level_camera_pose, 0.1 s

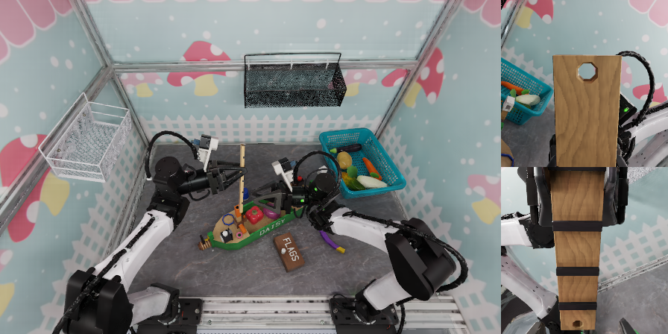R 17 587 364, -99 -10 -7, -12 53 84, 44. L -27 510 404, 97 -9 23, 15 -54 -83, 30. Camera 886, 0 78 63, 100 0 0
R504647341401490493488553584044 L493628351597491523515446417030

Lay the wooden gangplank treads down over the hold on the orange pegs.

R512652340400500497498555583044 L496630352597496524518446418000
